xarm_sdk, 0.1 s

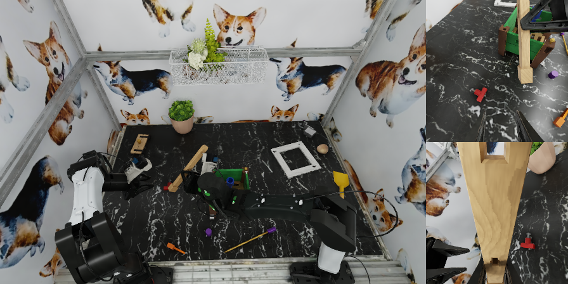R 292 153 219, 74 62 -27, 24 -62 -75, 21. L 273 287 202, 34 -70 -63, -90 -43 0, 34. Camera -130 61 891, 64 -1 -76, -3 -100 -1
right.set_servo_cartesian([292.3, 153.0, 218.9, -110.0, -37.3, -37.5])
right.set_gripper_position(188)
left.set_servo_cartesian([273.5, 286.6, 201.5, 180.0, -51.0, -64.2])
left.set_gripper_position(309)

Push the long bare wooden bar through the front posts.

right.set_servo_cartesian([307.3, 172.7, 224.1, -101.8, -35.0, -44.3])
right.set_gripper_position(0)
left.set_servo_cartesian([273.6, 286.6, 201.5, 180.0, -51.0, -64.1])
